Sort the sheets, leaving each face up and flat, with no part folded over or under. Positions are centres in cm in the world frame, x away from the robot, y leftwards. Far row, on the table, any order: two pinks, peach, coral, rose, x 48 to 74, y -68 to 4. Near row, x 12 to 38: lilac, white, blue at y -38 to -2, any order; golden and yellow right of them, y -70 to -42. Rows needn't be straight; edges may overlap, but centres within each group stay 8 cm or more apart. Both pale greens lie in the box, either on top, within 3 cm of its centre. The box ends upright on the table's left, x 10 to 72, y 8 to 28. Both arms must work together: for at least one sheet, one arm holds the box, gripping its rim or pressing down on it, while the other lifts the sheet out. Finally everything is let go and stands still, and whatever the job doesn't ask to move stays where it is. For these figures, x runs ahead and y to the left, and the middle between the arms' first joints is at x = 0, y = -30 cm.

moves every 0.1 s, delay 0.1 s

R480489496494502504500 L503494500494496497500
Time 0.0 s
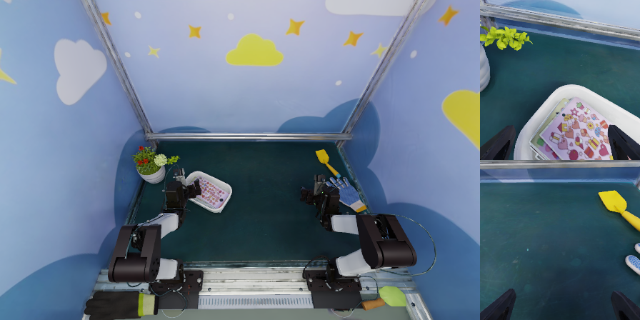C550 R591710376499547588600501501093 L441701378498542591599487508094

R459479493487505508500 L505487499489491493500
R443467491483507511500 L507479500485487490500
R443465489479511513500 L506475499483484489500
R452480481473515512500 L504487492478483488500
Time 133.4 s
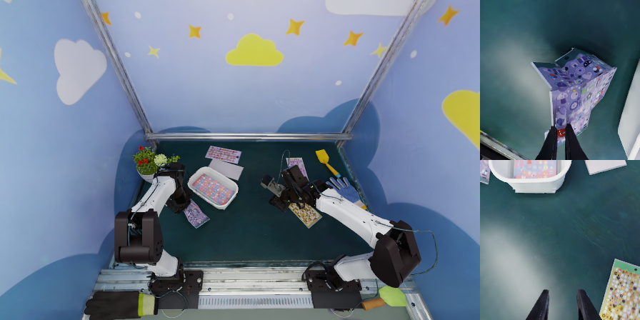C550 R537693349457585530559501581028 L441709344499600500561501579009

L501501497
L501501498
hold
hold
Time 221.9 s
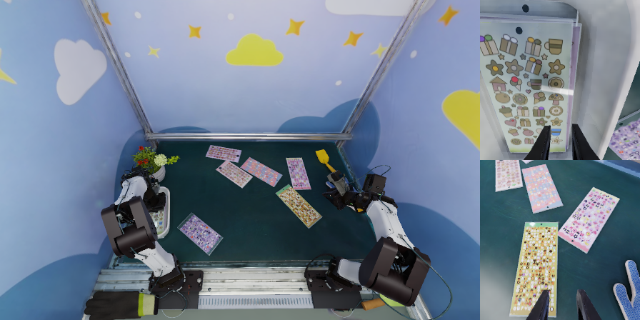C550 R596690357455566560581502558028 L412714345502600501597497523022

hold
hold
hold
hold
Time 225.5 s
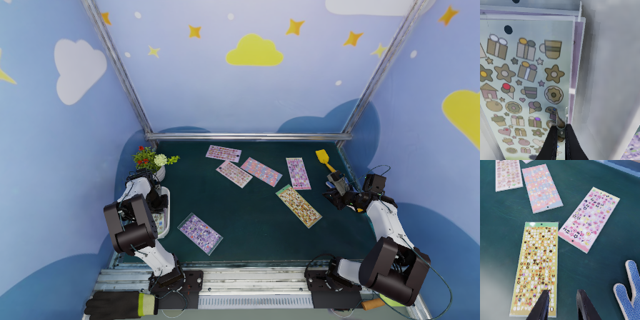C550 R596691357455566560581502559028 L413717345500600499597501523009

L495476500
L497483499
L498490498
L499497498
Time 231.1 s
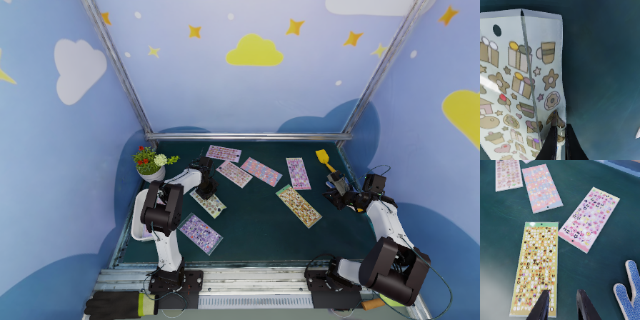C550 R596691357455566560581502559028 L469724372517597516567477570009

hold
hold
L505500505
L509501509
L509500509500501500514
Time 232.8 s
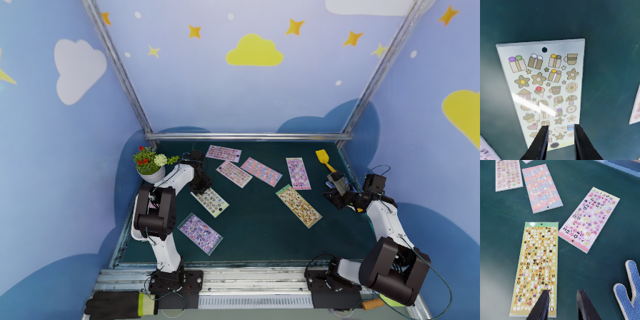C550 R596691357455566560581502559028 L459713370515598515572479566027

L445469456493525505500
L445474456494526505496
L445478457496527504500
L445485458496528504500
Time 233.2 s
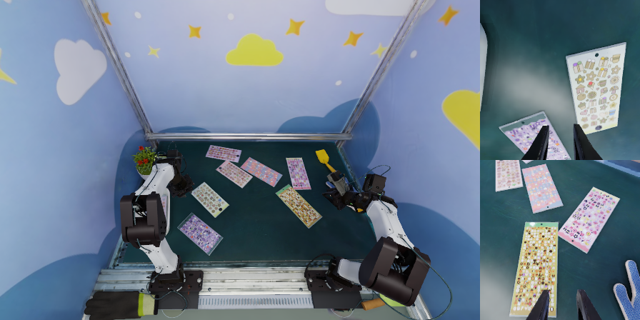C550 R596691357455566560581502559028 L440706361511599508583486554024

L445490459497529504500
L451497461497528503500
L456502463497526502500
L472512470497521501500
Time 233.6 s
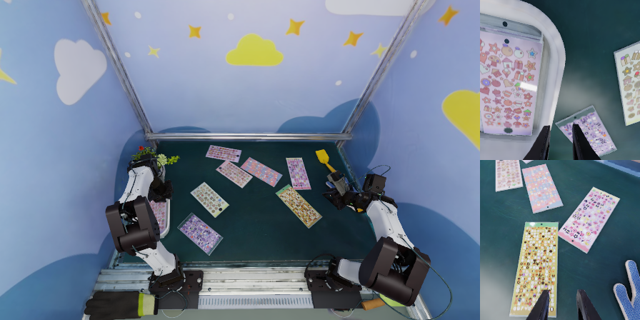C550 R596691357455566560581502559028 L421704352508600504592491537023

L485520478498517500500
L495528486499512500500
L498532493500508499500
L498523497501505499500
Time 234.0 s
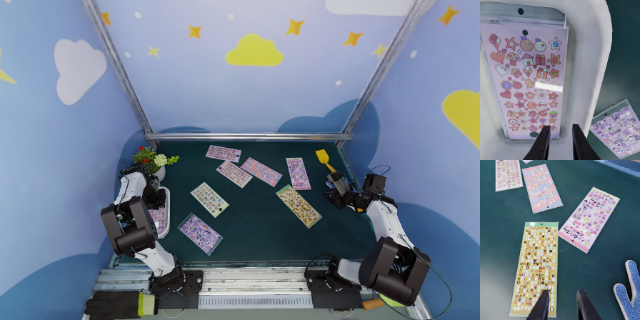C550 R596691357455566560581502559028 L414712346507600500597493524023

L498514498501503499500
L499505498
L501503496
L502503494
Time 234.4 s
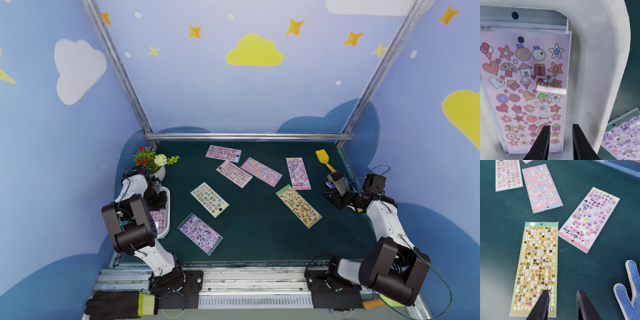C550 R596691357455566560581502559028 L413715347506600502597494523023

L502503492
L502501493
L502500496
L502498499
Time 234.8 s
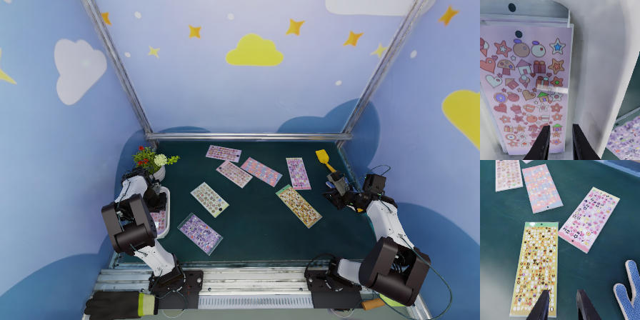C550 R596691357455566560581502559028 L413716345507600500597493522023

L502498499
L502498499
L502498499
L502497500
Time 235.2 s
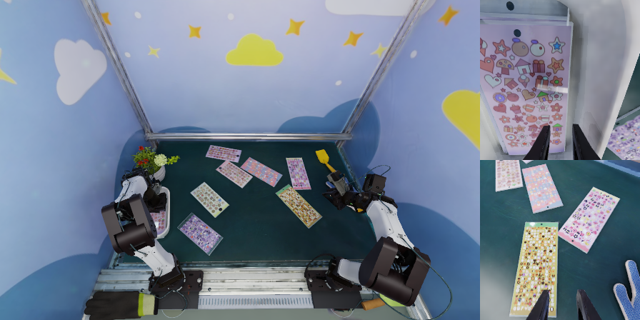C550 R596691357455566560581502559028 L414716345507600500597493521023

L501497500
hold
hold
hold
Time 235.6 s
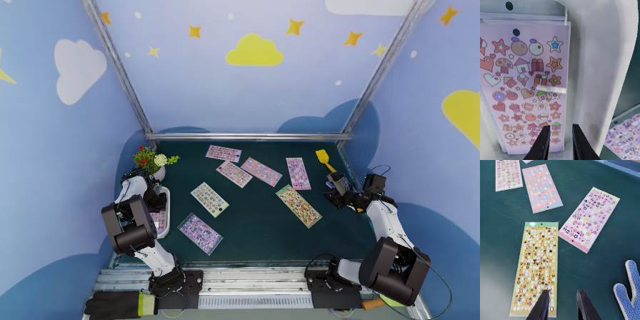C550 R596691357455566560581502559028 L414715345508600501597492521023

hold
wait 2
L500506501500500500494
L501512502501500499494
L501515502
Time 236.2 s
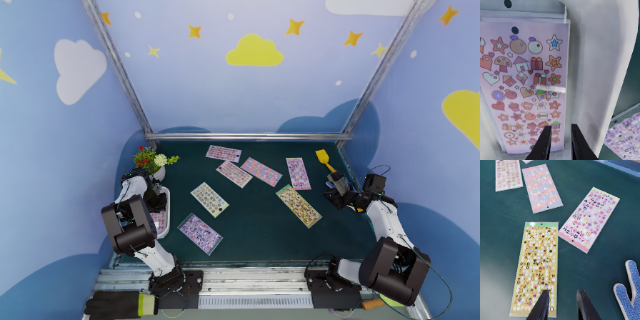C550 R596691357455566560581502559028 L414716345508600501597492521019

L501517503
L499515504
L499514504
L499512503
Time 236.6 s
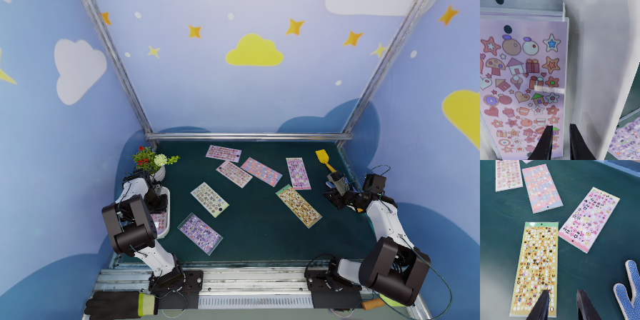C550 R596691357455566560581502559028 L415718345508600502597492521018

L499511502
L500510502499501499494
L500510501498501499494
L500510501
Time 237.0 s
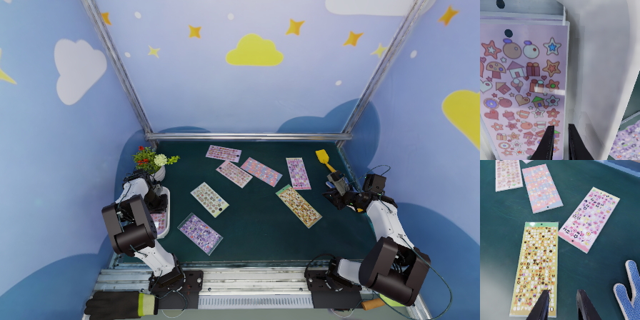C550 R596691357455566560581502559028 L414719345508600503597492521014

L500508501
L500504501
hold
L500501500500500500495
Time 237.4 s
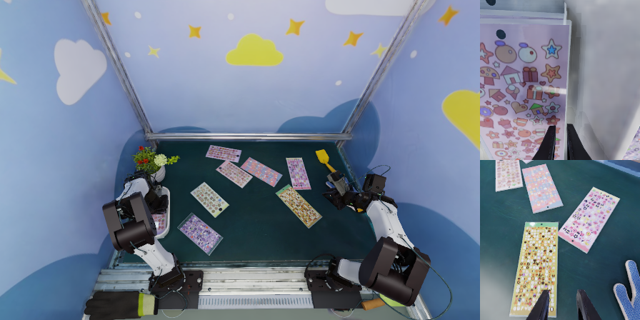C550 R596691357455566560581502559028 L414721346509600501597491521013

hold
hold
hold
hold
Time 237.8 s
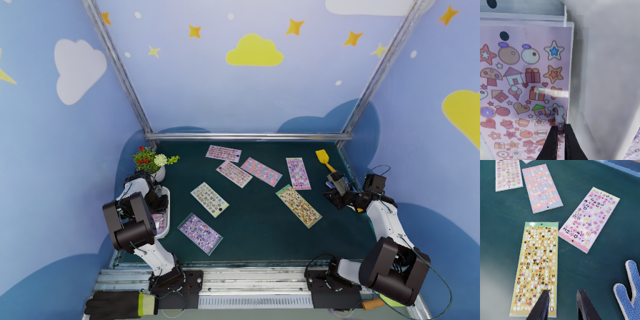C550 R596691357455566560581502559028 L414721346509600501597491521008

hold
L500500499500500500495
L500500499500500500495
L500500499500500500495
L500499500500500500504
hold
L500495500
L500491500
L499485500
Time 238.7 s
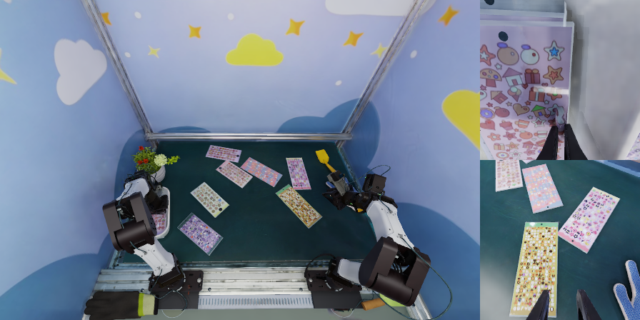C550 R596691357455566560581502559028 L415721345509600501597491521008

L498479501
L496472502
L494468502
L495473501
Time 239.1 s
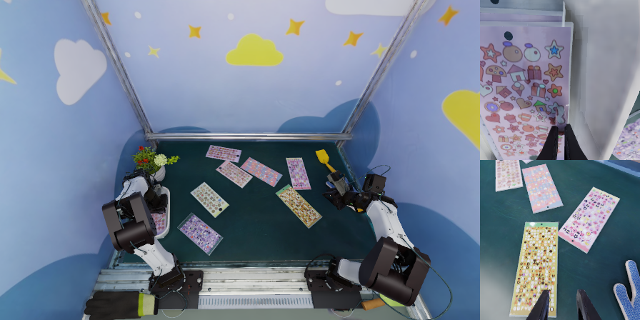C550 R596691357455566560581502559028 L414718345510600499597491521008

L497479501
L499485500
L499488501
L498488502
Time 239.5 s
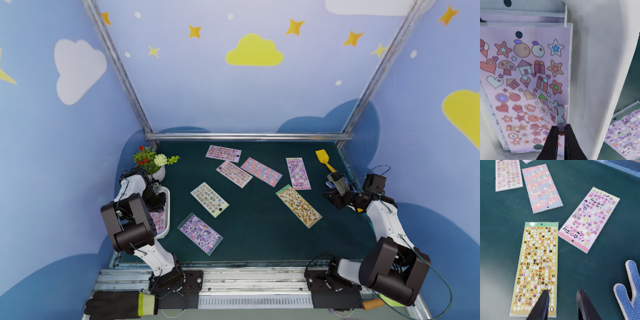C550 R596691357455566560581502559028 L414715345510599499597490521008

L498488503503500501500
L498489503503500501500
L498492503
L499497501
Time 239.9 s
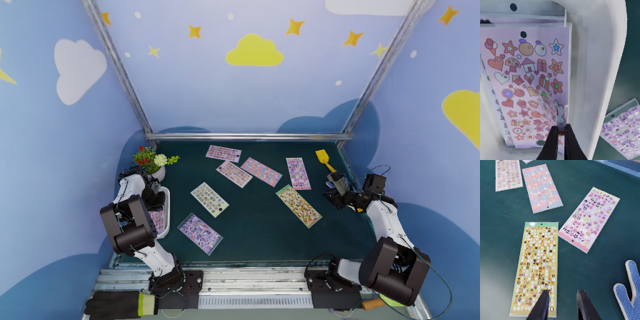C550 R596691357455566560581502559028 L413712345509600501597491521008

hold
hold
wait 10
L495486498
L490471496
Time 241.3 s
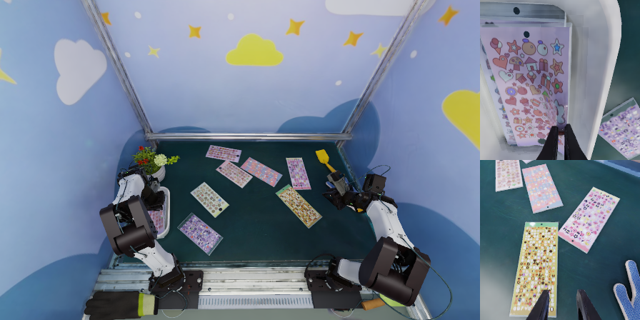C550 R596691357455566560581502559028 L413712345509600501597491521008

L488456496500500499500
L491448495500500497500
L503445494500500492500
L514445493499500488500
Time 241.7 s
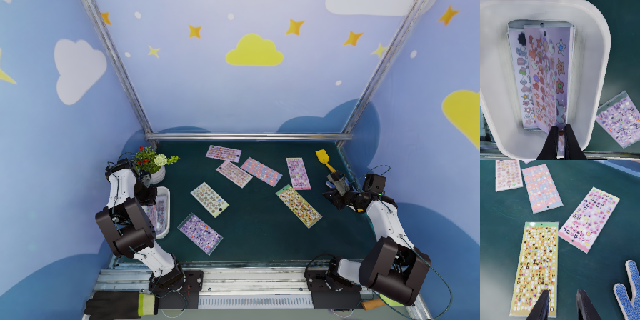C550 R596691357455566560581502559028 L407697347509599505597490522008

L532459497499497487500
L547473500498495487500
L561490504497491488500
L568495511498488490500
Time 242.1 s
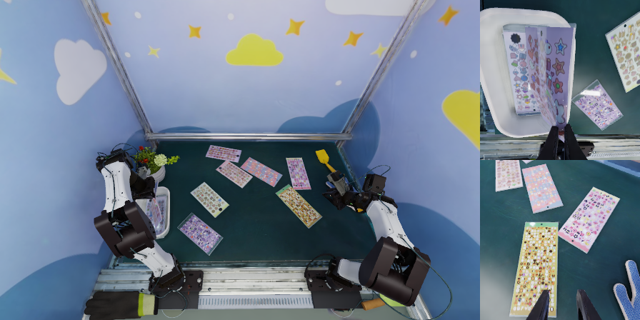C550 R596691357455566560581502559028 L417687348519598507595480523007

L566500517499484492500
L560504525500482493500
L550509538501480495500
L543512546501479496500
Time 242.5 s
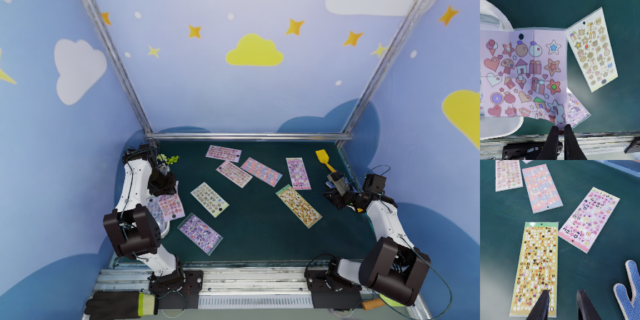C550 R596691357455566560581502559028 L438686354525596509591474531007

L534517555500479497500
L527519562501480498500
L516517565502482498500
L509514564503484499500
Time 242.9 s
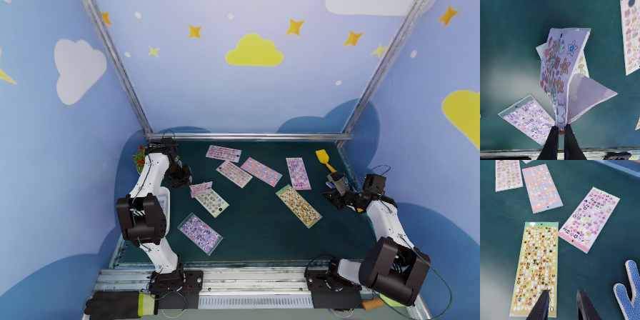C550 R596691357455566560581502559028 L448691367526596511586472543007

L500513562502486499500
L496513559502488499500
L495516554501491499500
L494518549500492500500
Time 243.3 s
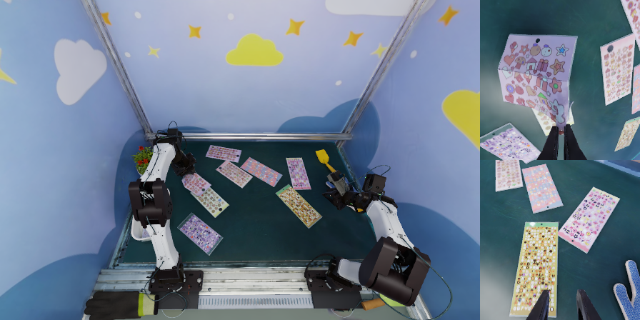C550 R596691357455566560581502559028 L448695386526595516580470552007

L501522536499494500500
L507526524498495500500
L515526516498496499500
L521524519500497499500
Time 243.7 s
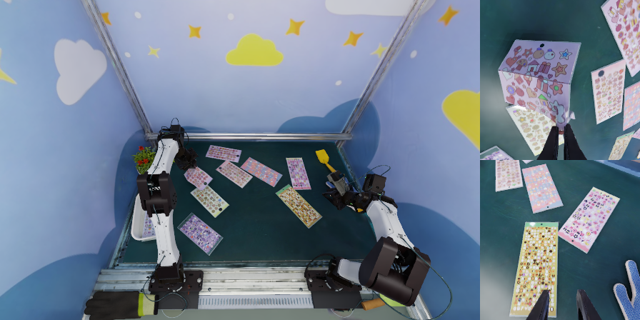C550 R596691357455566560581502559028 L448700397526595518577469556007

L527525523501498498500
L529526525502498498500
L527528526502498498500
L525528526502498498500
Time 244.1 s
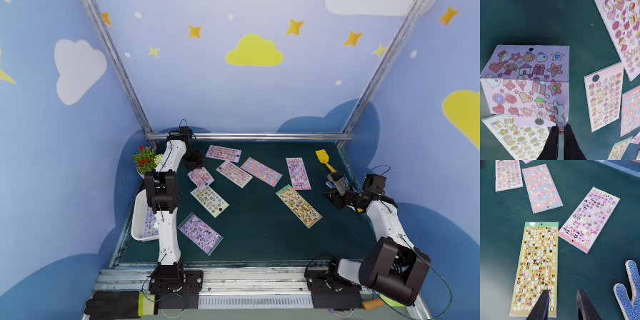C550 R596691357455566560581502559028 L456707402527594518576467556007

L524529525503498497500
L524531524503498497500
L524533523502498497500
L524536521502498498500
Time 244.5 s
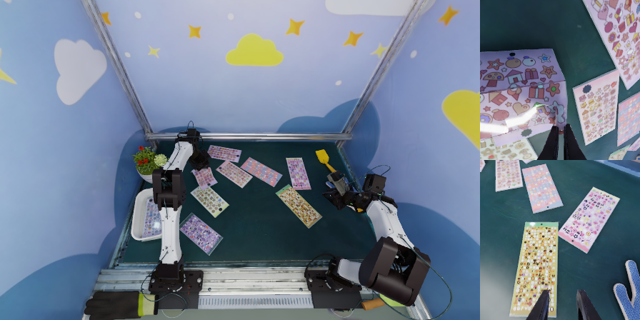C550 R596691357455566560581502559028 L462713407529594520576465555007

L523535521502498498500
L523533520502498498500
L517530514500498499504
L512524507498498499504
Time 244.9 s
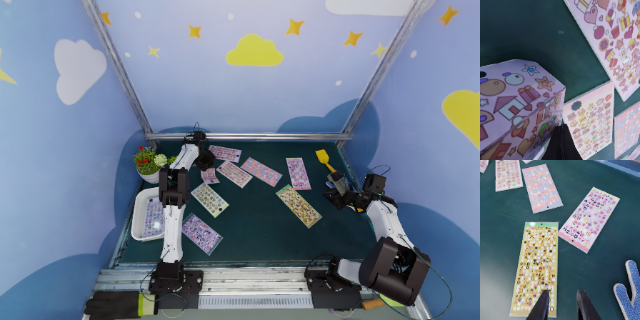C550 R596691357455566560581502559028 L467720412531592523575461554001

L507516503
L506515502
L506515501
L506515500
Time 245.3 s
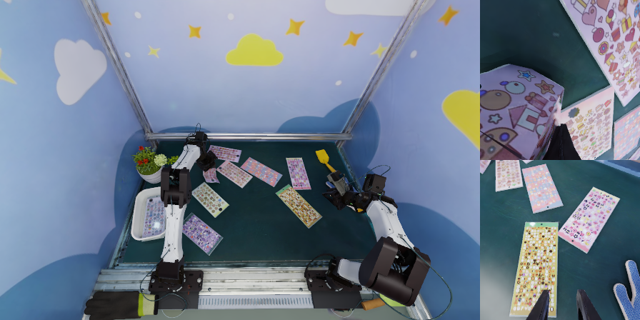C550 R596691357455566560581502559028 L468721413531592524574461554000

L505514500
L504513499
L503512498
L501511497
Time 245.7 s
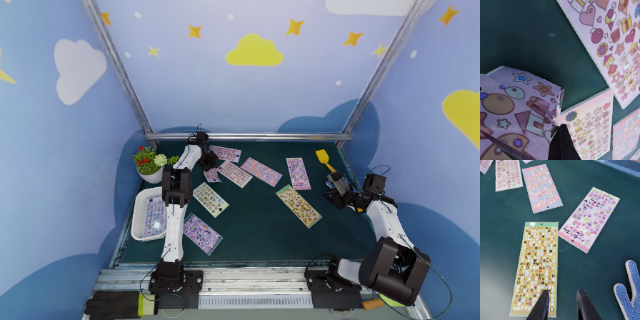C550 R596691357455566560581502559028 L470723414532592524574460555000

L499509497
L497507497
L496505497
L496504497
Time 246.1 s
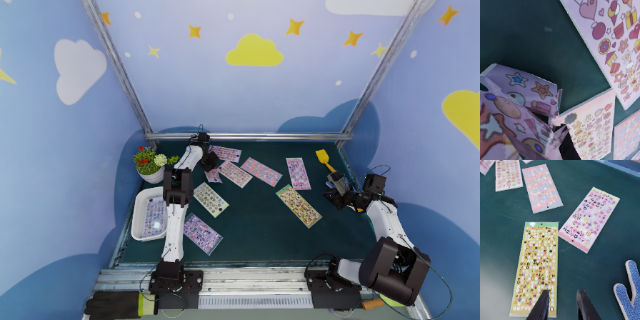C550 R596691357455566560581502559028 L471724414532592523574460555000

L496504497
L497504497
L498504497
L498503498
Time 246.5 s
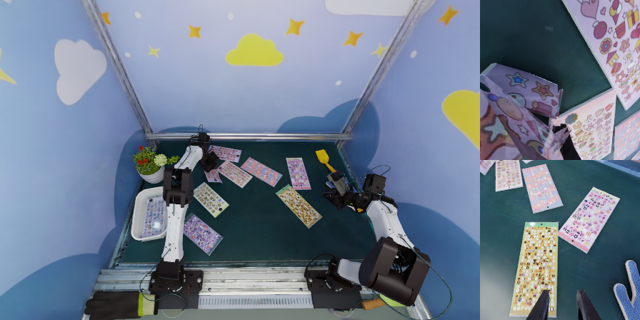C550 R596691357455566560581502559028 L471724414532592523574460555000

L498502498
L498502498
L498502498
L498502499
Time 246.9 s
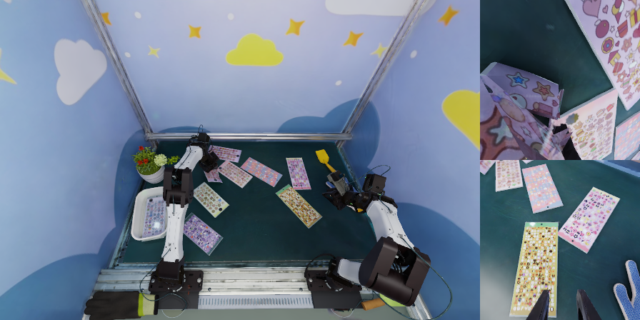C550 R596691357455566560581502559028 L471724414532592523574461555000

L499501499
hold
hold
L499499500500500501514
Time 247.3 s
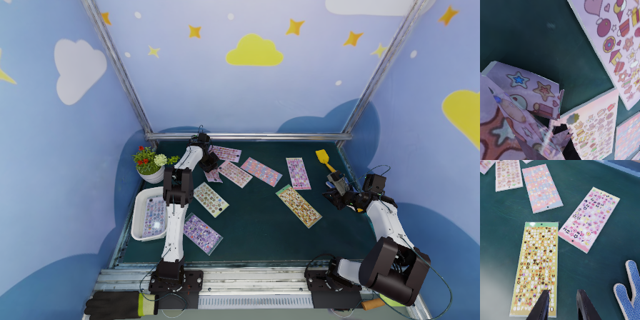C550 R596691357455566560581502559028 L471724414532592523574461555000

L499497500500500501511
L498496501500500501518
L497494502501499501510
L493484500501499501508
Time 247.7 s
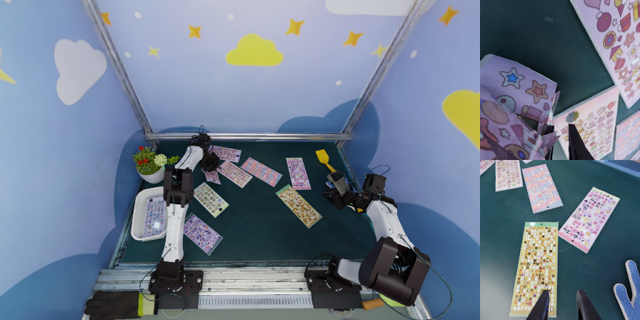C550 R596691357455566560581502559028 L472724413533592522574461555018

L489474497
L491466488500500503500
L493458479499501504500
L499450471500503505500
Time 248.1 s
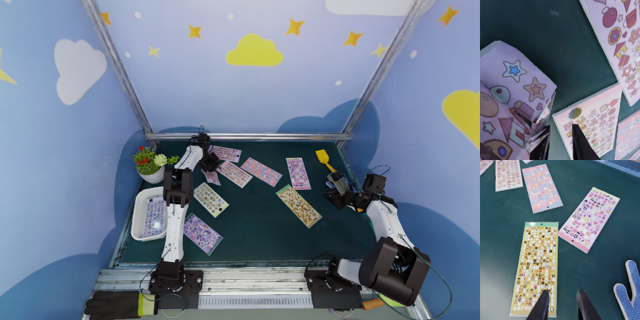C550 R596691357455566560581502559028 L471725411532593518574464557023

L507440470503505505500
L511432468505506505500
L516428470507508505500
L514437483509506503500
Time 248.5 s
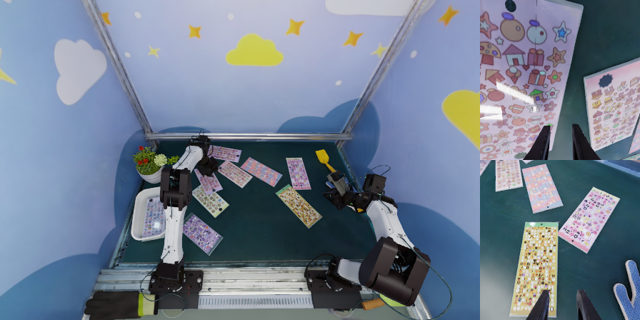C550 R596691357455566560581502559028 L471719397525596508578474558023

L508448494509504501500
L502460502509502500500
L501465504509502499500
L501464506509502499500
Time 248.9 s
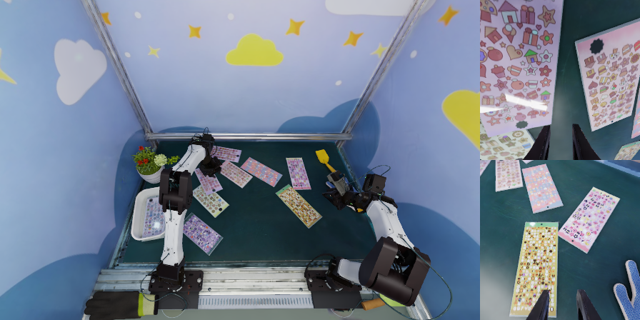C550 R596691357455566560581502559028 L473715394524597507580476556023

L502463507510502499500
L502463508510502499500
L502466509510501498500
L501474508508501499500
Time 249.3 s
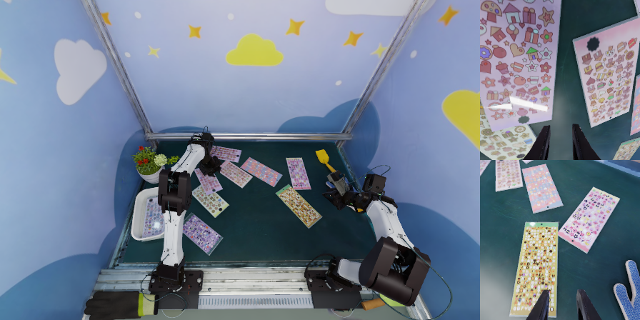C550 R596691357455566560581502559028 L473710394524597510580474554023

L501488505504500499500
L501499502
L501505500
L501505500
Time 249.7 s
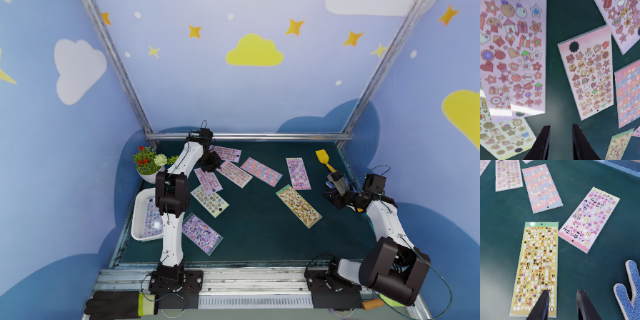C550 R596691357455566560581502559028 L473704396525596516580470552023

L500506499
L500505499
L500505499
L500505499
L500505499
L500505499
L500505499
L495515507500500505500
L490524514503501510500
L485531521505501514500
L482531527508501516500
L482530529509502516500
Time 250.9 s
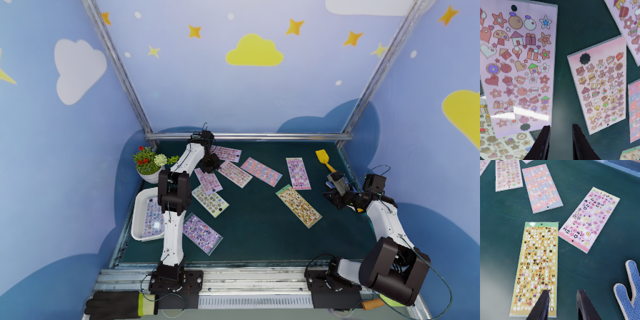C550 R596691357455566560581502559028 L470711398517597516582477552023

L482530530509502517500
L486527525508503514500
L490522520507503511500
L495515515507502507500
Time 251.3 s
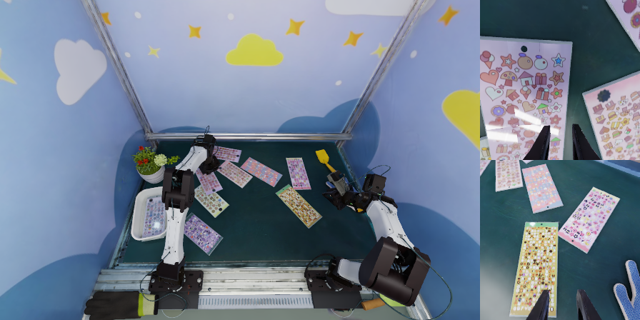C550 R596691357455566560581502559028 L465722405503598521585487551023

L498514510505502505500
L500512505503502503500
L501508504502502503500
L501505503502502502500
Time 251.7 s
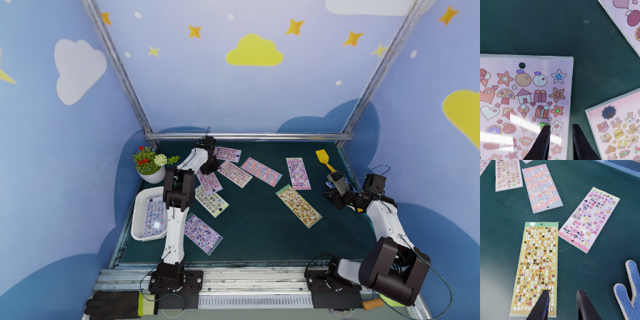C550 R596691357455566560581502559028 L464724407500597524586487550023

L501505503502502502500
L501505502
L501504501
L501503501
